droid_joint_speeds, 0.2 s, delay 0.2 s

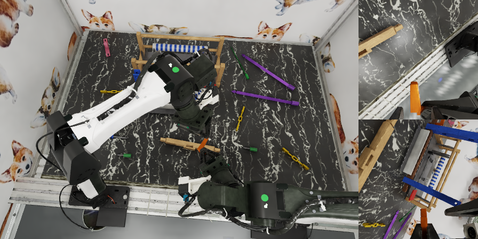R joints 93 66 43 -27 51 -63, 135 -30 189, 78 40 -48, 29 44 85, 6. L joints -49 102 100 -78 30 -21, 185 -18 213, -27 -44 -86, -40 -76 51, 29. Camera -33 35 801, 40 3 -92, 8 -100 1

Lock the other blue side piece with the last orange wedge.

[-0.01, 0.02, 0.02, -0.05, -0.01, 0.02, 1.00, 0.01, 0.01, 0.04, -0.03, 0.00, 0.00, 0.66]
